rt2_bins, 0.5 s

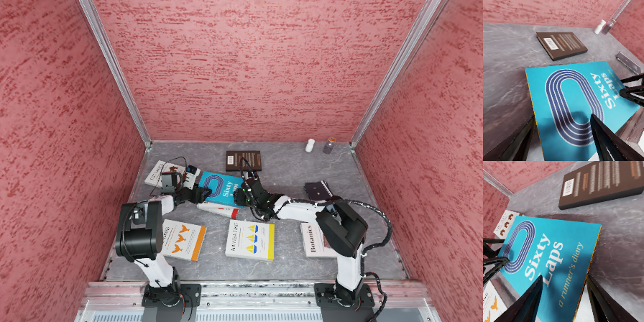R 370 61 74, 62 42 -66, 16 -90 -42, 60. L 398 229 73, 57 -61 -55, -53 -78 33, 77. Camera -139 71 925, 63 -1 -77, 0 -100 1

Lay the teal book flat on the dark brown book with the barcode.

0 193 123 162 129 121 159 58 192 81 154 126 121 140 10
